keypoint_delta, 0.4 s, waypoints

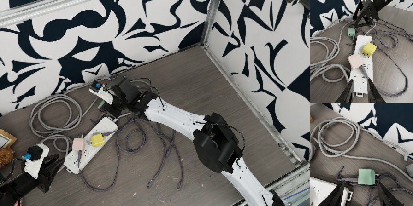R -207 694 373, -72 62 30, 38 0 92, 59. L -323 654 144, 47 52 71, 85 -4 -53, 26. Camera 776, -1 88 47, 100 1 0

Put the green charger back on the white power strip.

R505498506498500504507500510 L500496498496499503503498498
